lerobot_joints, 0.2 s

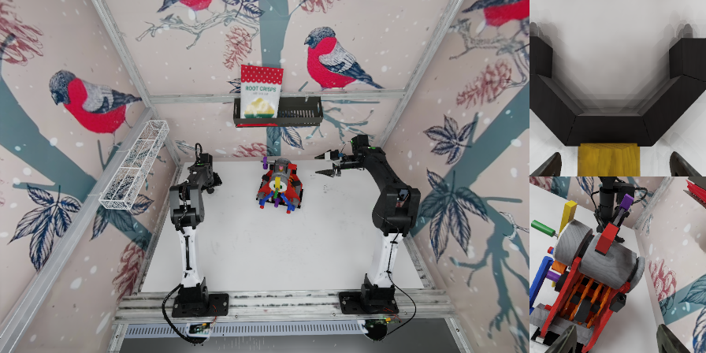R joints -2 123 113 -55 -70 -92, 479 -168 245, 18 94 -30, 90 -3 44, 59. L joints 2 138 111 -42 -9 -24, 548 363 23, 33 18 -93, 49 -87 1, 79. Camera -124 54 897, 64 1 -77, -1 -100 -2
{"right_j1.pos": -2.3, "right_j2.pos": 122.5, "right_j3.pos": 112.6, "right_j4.pos": -55.3, "right_j5.pos": -70.5, "right_j6.pos": -92.2, "right_grip.pos": 63, "left_j1.pos": 2.1, "left_j2.pos": 138.2, "left_j3.pos": 111.0, "left_j4.pos": -41.6, "left_j5.pos": -8.8, "left_j6.pos": -24.3, "left_grip.pos": 85}

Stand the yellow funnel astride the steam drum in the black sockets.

{"right_j1.pos": -2.3, "right_j2.pos": 122.5, "right_j3.pos": 112.6, "right_j4.pos": -55.3, "right_j5.pos": -70.5, "right_j6.pos": -92.2, "right_grip.pos": 64, "left_j1.pos": 2.4, "left_j2.pos": 138.2, "left_j3.pos": 110.7, "left_j4.pos": -41.5, "left_j5.pos": -8.5, "left_j6.pos": -24.2, "left_grip.pos": 86}
